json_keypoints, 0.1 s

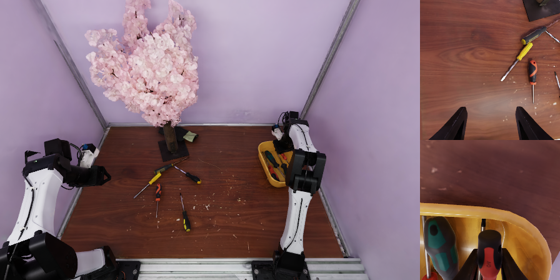R 516 -417 47, 21 -5 -98, 26 -96 11, 23. L 274 363 191, 42 -16 -89, -1 -98 18, 55. Camera -125 -54 860, 66 0 -75, 0 -100 0
{"right": {"points": [490.4, -410.2, 163.9, 510.3, -395.8, 44.4, 521.6, -437.3, 49.1]}, "left": {"points": [223.4, 382.3, 298.3, 273.0, 325.5, 197.7, 274.0, 399.6, 184.5]}}

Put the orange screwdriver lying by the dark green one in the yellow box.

{"right": {"points": [493.2, -409.7, 158.0, 525.2, -408.8, 42.0, 530.1, -428.0, 44.9]}, "left": {"points": [223.4, 382.3, 298.3, 272.9, 325.2, 197.7, 273.9, 400.0, 184.4]}}
